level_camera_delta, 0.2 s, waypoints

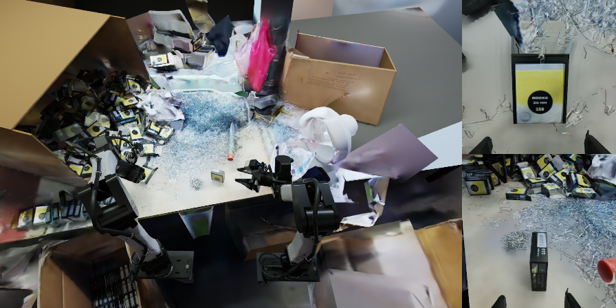R 44 879 423, -94 23 26, 27 1 96, 41. L -383 906 437, 14 96 23, 93 -4 -38, 68. Camera 978, 1 86 51, 100 -1 0

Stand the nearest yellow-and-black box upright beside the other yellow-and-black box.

R500500500500500500501 L502518501501500503499
